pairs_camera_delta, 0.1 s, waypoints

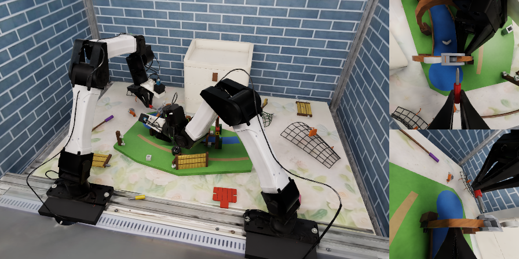R -137 -27 1066, -48 -24 84, 39 -92 -4, 0. L -185 -103 1074, 21 86 46, -63 48 -61, 11. Camera 704, 0 -79 -62

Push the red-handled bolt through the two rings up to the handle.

R: position x=-1 y=+0 z=-2 rotation rx=+3.6 ry=+2.7 rz=-1.9 | L: position x=-1 y=-1 z=+1 rotation rx=-0.1 ry=+0.1 rz=+0.2 grip=-11
